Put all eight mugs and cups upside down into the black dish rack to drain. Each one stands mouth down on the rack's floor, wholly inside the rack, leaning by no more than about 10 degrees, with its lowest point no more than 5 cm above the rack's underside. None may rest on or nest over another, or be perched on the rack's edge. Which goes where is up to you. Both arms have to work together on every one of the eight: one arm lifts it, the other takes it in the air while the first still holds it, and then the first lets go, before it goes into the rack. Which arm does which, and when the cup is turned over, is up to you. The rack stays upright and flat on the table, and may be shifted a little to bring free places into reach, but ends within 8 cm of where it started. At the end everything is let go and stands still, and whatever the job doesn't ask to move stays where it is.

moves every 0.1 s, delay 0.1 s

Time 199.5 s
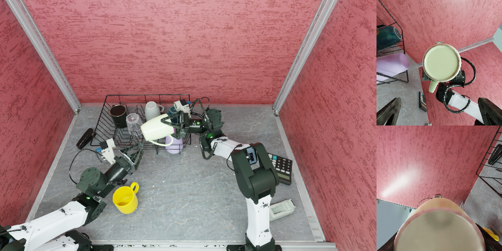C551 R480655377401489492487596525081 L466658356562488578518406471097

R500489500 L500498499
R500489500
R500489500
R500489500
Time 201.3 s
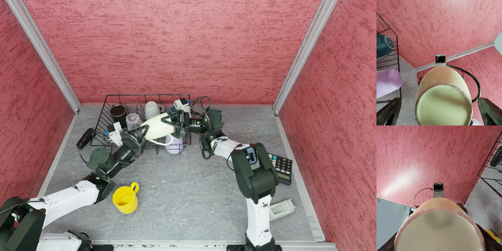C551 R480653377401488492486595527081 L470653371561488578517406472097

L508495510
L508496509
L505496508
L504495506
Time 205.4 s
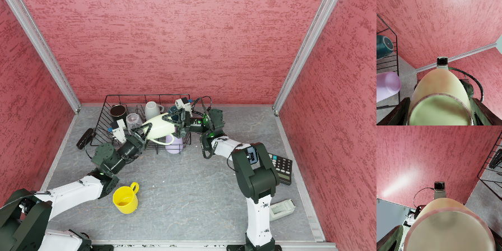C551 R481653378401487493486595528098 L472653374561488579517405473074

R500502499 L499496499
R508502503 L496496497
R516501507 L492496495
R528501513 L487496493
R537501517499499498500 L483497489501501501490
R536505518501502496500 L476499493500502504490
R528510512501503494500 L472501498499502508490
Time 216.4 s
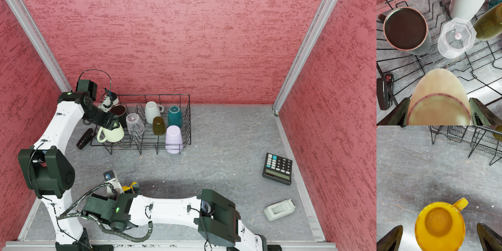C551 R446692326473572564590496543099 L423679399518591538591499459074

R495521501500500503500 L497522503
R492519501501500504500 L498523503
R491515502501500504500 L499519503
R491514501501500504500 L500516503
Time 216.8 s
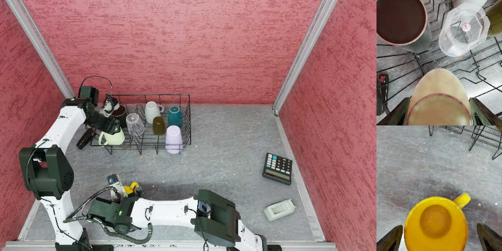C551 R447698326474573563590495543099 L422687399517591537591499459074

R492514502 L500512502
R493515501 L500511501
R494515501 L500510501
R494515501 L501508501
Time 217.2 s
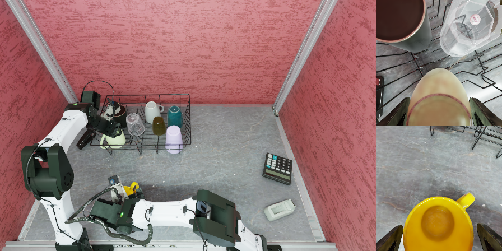C551 R446700326472572564590498543099 L422692399517591538591500459074

R495516501 L500507500
R495517501 L501508500
R496518501 L501508500
R496517501 L500506500
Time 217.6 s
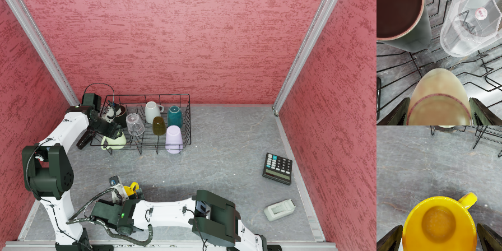C551 R446701326471571564590499543099 L422695399517591539591500459074

R496515501 L501505499
R495513501 L501505499
R496512501 L500505499
R497511501 L500505499
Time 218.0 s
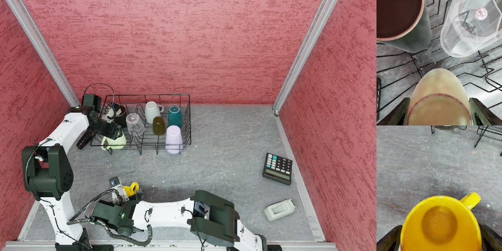C551 R446703326471571564590499543099 L422695399517590539591500459074

R498507501 L501505499
R498506501 L500505499
R498506501 L500505499
R498506501 L501505499
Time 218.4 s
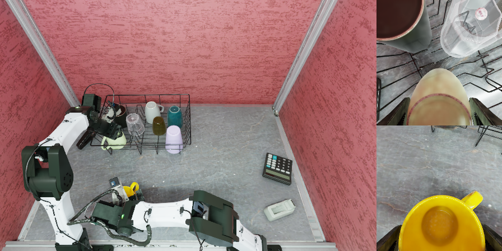C551 R446704326471571564590498543099 L422695399517590539591500459074

R498506501 L500505499
R498506501 L501505499
R498506500 L500505499
R498506501 L500505499
R498506501 L501505499
R498504501 L500505499
R498504500 L500505499
R499504500 L500505499
R498504500 L500505499
R499504501 L501505499
R499504501 L500505499
R499504500 L501505499
R499504500 L500505499
R499504500 L500505499
R499504500 L500505499
R499504500 L500505499
R499504500 L500505499
R499504500500500499460 L500505499498499500517
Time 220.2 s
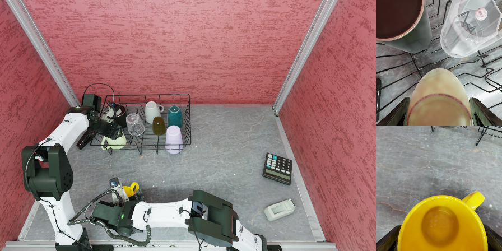C551 R445704327471571564590498543099 L422695399517590539591500459074

R499502501500500499460 L500505499498499500517
R499501500500499500460 L500505499498500500515
R499501500500499500460 L500506497
R499501500500499500460 L500506496497499501500
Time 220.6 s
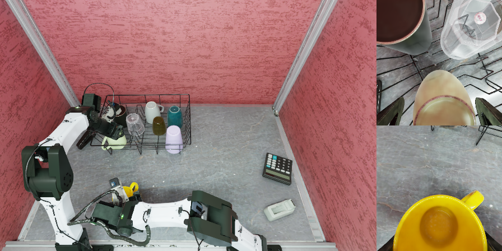C551 R445705327472571564591498542081 L422694400518590541591500459090

L499506496497499501500
R499490499 L499495496497499501500
R499479500 L499484495496499501500
R500461500499500502490 L500466495496499499500
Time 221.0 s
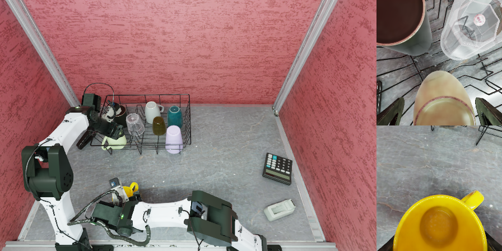C551 R445705327472571564591498542081 L422694400518590541591501459090

R500445501499500505490 L500453495496499496500
R503433506500502513490 L503458492493498490500
R507425511500504521490 L505471487490497485500
R506430510501504521490 L504496485487498488500
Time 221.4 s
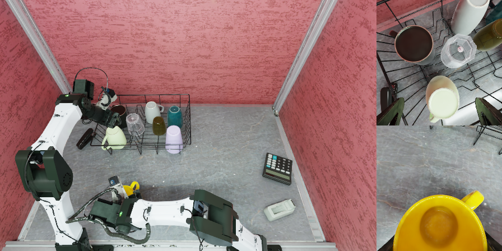C551 R447701327473574562590497543081 L422674404522585547591499459090

R511432515501506526490 L509513486485498484500
R513438518500507530490 L514519489486497480500
R520441521499507533490 L517518493487496475500
R519436524499508536490 L518518496489496473500
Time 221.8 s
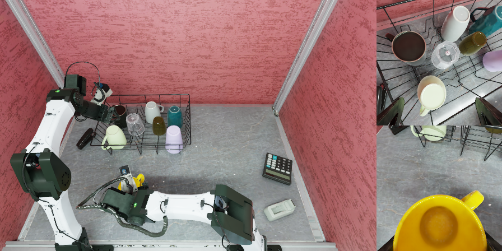C551 R455692331468571563592510537081 L424668401535582545591483461090

R505437518501506532490 L514518497490497480500
R502434517502506534490 L515513499492497479505
R504434518502505536490 L516507501495496477505
R503444511501503530490 L512508500495497482500
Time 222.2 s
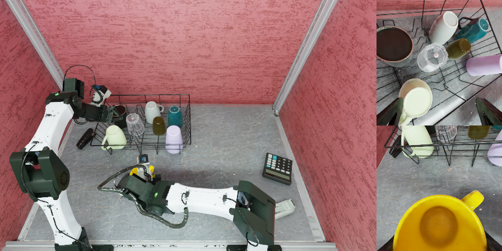C551 R462686338461565564592528528081 L428670401550575543586462465093

R507438516502504533490 L512503500496497480500
R507432520503505536490 L514495502498496478500
R511429523504505539490 L517495501498496475500
R510423525505504542490 L518494501498495473500
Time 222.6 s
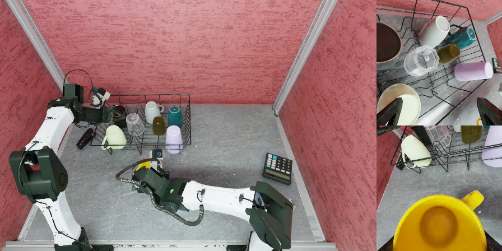C551 R469682343454560565587544521081 L432671401562565544578445470094

R501429518507502536490 L513494502499497480500
R497427517509500536490 L513492504499497479500
R497424519511499538490 L513490505500496477500
R500420522512498541490 L515492503499496474505
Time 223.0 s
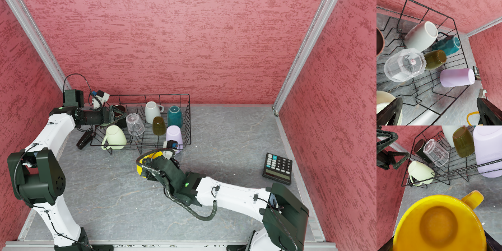C551 R474676351448550569578561515081 L436670401573550546566429473094

R499422517512498535490 L511493503499497481505
R495425509512498529490 L506491506500499488500
R495421509513497532490 L508489505501498486500
R494427503512496528490 L507494503499499489500
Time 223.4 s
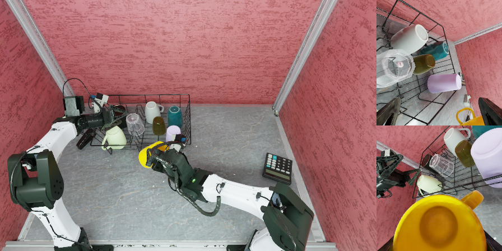C551 R476672358443539572567573514081 L439669401579537549553419476098

R501421511513497533490 L512495492496500485500
R502425509513498529490 L510494495497501489500
R505419513515498534490 L515493486496502485500
R501423506514497529490 L511493492497501489500
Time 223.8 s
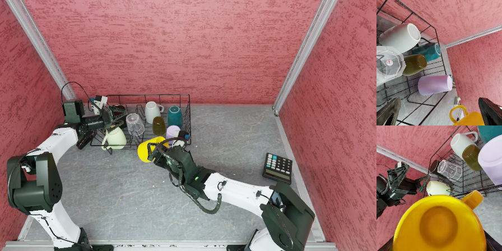C551 R477668362439530573557581514081 L440667399582527550543412478098

R502421507515497531490 L514491481495504488500
R499426501514496526490 L512491487496503492500
R502425505515497529490 L516490477494505490500
R504427507515497529490 L518491473493506490500
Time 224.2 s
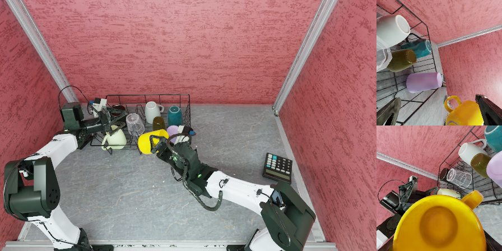C551 R478662366437520575546587516081 L442664395585520548533408480098

R506428510515497530490 L520491465491508488500
R506432510515497530490 L521489463490509487500
R505436508515497529490 L522488461490510487500
R502441501514496524490 L517492473492508490500
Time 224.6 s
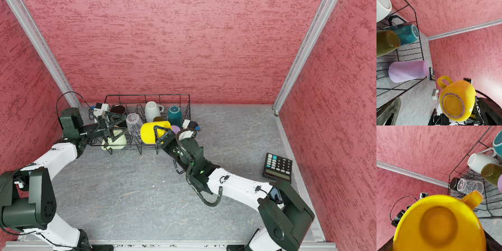C551 R480656372438507578532593518081 L447660384590513541521404484098

R501449497514496522490 L516491474492507491500
R502454495514496520490 L515492476492507491500
R502459496514496519490 L516494473491507491500
R502460496514496518490 L515493476492506492500
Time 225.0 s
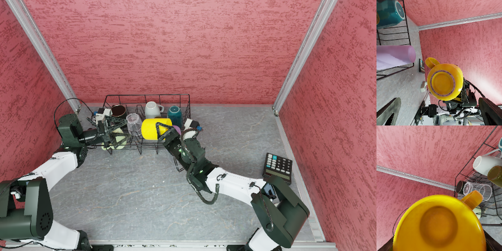C551 R481656374438499578524595519081 L451656374594506534510401488098

R502456495514496517490 L511495485494504494500
R501455492514496516490 L509496489495503495500
R501454491514495515490 L508498491495502495500
R501457491514496514490 L508500491494502496500
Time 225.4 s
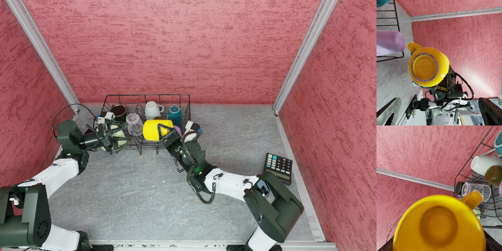C551 R481659376439497579520596520081 L454653368596501529504400491098

R500459491513496513490 L507500493495502496500
R500461491513496513490 L507499494495502496500
R500461492512496512490 L506501495495501496500
R500460492513496512490 L507502495495501497500
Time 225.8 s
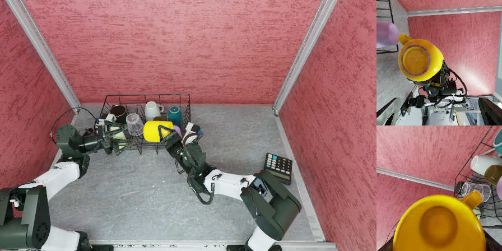C551 R481661376438496579519596520081 L455652365596498527500400493098

R500458492512496512490 L506502496495501497500
R500456492513496513490 L505502499496500498500
R500455492513496512490 L504504502496499499500
R500454492512496512490 L503505504496499499500
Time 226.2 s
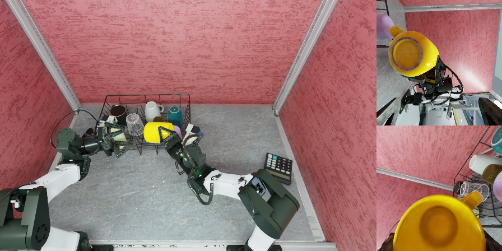C551 R481662376438495579519596521081 L456651362597497524498400494098

R500454491512496512490 L503506504496499499500
R500454491512496512490 L503507505496499499500
R500454491512496512490 L503507505496499499500
R500454491512496512490 L503508505496499499500
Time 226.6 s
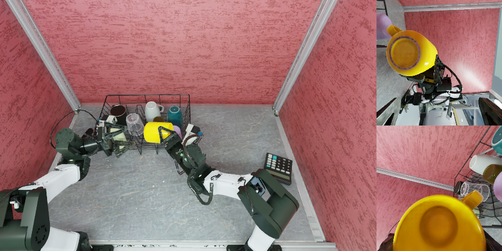C551 R481662376438495579519596521081 L456650362597497524498400494098

R500454492512496512490 L503508505495499499500
R500456492512496511490 L503509505495499499500
R501460493510497510490 L503509506495499499500
R502463494509498509490 L503509506495499499500
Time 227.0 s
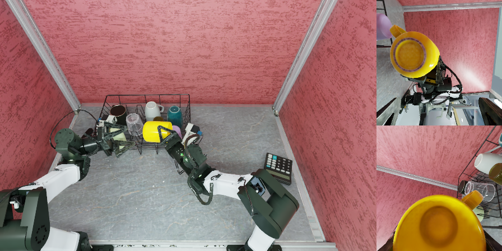C551 R481660375437492577516596523081 L456650362597497524498400493098

R502465495509499508490 L503509506495499499500
R502465495509499508490 L503510506495499499500
R503465495509499508490 L503510506495499499500
R503465495509499508490 L503510506495499499500
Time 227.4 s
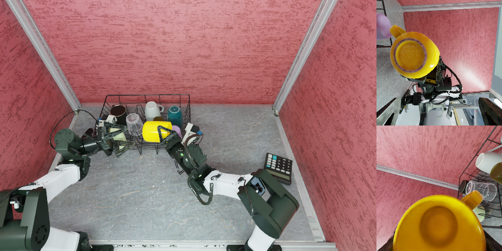C551 R481660375436491577515596524081 L456649362597496524498400493098

R503465495509499508490 L503510506494499499500
R503465495509499508490 L503511506494499500500
R502465495509499508490 L503511506494499500500
R502467496508499508490 L503511507494498500500
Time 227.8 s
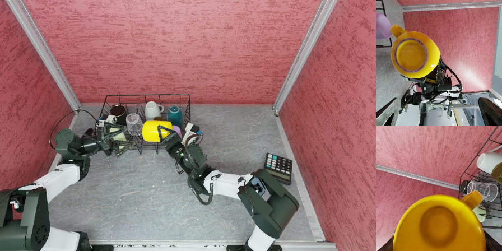C551 R481659375436490576514596525081 L456650362597496524498400493098

R502471496507500506490 L503509506495498499500
R502474497506500505490 L503508506496498499500
R502475497505500505490 L503508506496498499500
R503475497505500505490 L503508506496498499500
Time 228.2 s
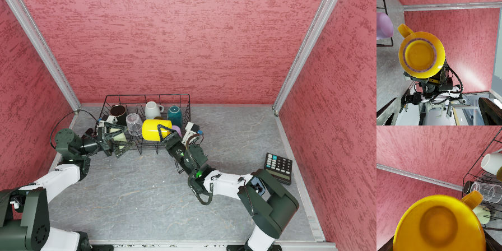C551 R481657375436487576512596526081 L456650362597497524498400494098

R502476497505500505490 L503508506496498499500
R502476497505500505490 L503508506496498499500
R502476497505500505490 L503508506496498499500
R502476497505500505490 L503508506495498499500
R502476497505500505490 L504509508495498499500
R502478498505500505490 L506511510494498498500
R502482499504500504490 L508513512494498498500
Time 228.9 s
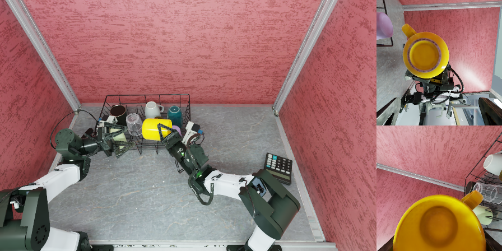C551 R481655374437485576511595528081 L457650361597497524498400494098

R501489500503500502490 L509515515493498497500
R499495500 L507517516492497497500
R499498501 L506517517492496497500
R499499501 L506515517493496497500
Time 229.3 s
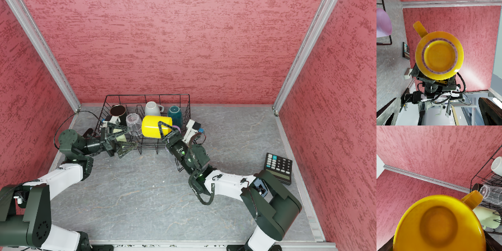C551 R481651374437481575508595531081 L459651362598496522497400495098

L507515517493496497500
R498499501 L507517518492496497500
R498499501 L507516518492496497500
L505514516493496497500
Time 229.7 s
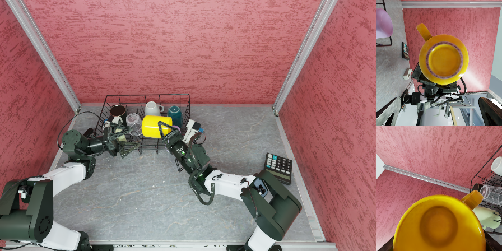C551 R481651374437481575508595531081 L460653363597495522496400496098

L504512514494496498500
L502510513495496498500
L502510513495496498500
L502511513494496498500
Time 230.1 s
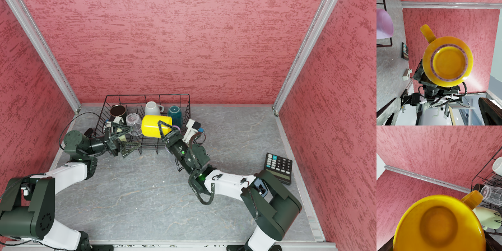C551 R481650374437480575507595531081 L460653364597494522495400497098

R499503500 L502512513494496499500
R499503500 L502512513493497499500
R499503500 L503513513493497499500
R500503500 L503513513493497499500
R500503500 L502512513494497499500
R499503500 L502513513493497499500
R499503500 L502513513493497499500
R500503500 L503512513494497499500
R500503501 L503512513493497499500
R500503501 L502512513493497499500
R499503500 L502512513493497499500
R499503500 L502512513494497499500
R499503500 L502512513494497499500
R500503501 L502512513493497499500
R500503501 L502512513493497499500
R500503501 L503512513493497499500
R500503500 L502512513494497499500
R499503500 L502512513494496499500
R499503500 L503512513493497499500
R500503500 L502513513493497499500
R500503501 L503510513494496499500
R500503501 L503507512495496500500
R499503500 L503503512496496501500
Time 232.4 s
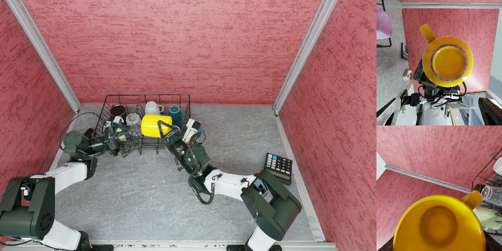C551 R481650374437480575507595532081 L461653364597494522495400497098

R500503500 L503497511497496501500
R500503500 L504490510500497502500
R500503501 L504487509501497502500
R499503500 L504491510500497502500
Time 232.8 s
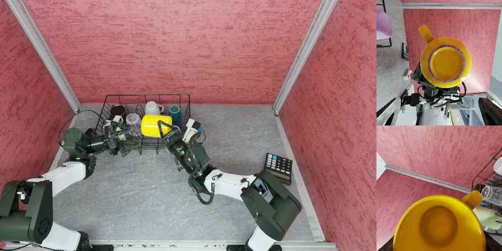C551 R481650374437480575507595532081 L461651364597496523496400496098

R499503500 L504495509498497502500
R500503500 L504501510497497501500
R500503501 L503503510497497500500
R500503501 L503504510497497500500
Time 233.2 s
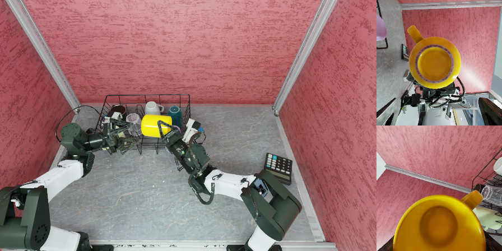C551 R481650374437480575507594532081 L461648364597497523498400494098

R500503500 L503503510497497500500
R500503500 L503503510497497500500
R500503500 L503503510498497500500
R500503500 L503502510498497500500
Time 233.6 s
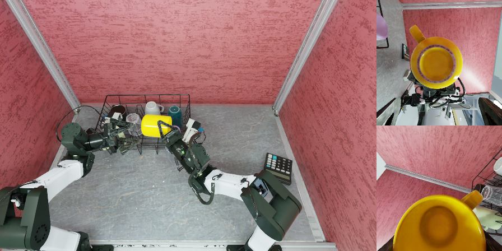C551 R481650374437480575507594532081 L461648364597497523498400495098

R500503500 L503501510498497500500
R500503500 L503501510498497500500
R500503500 L503501509499497500500
R500503500 L503500509499497499500
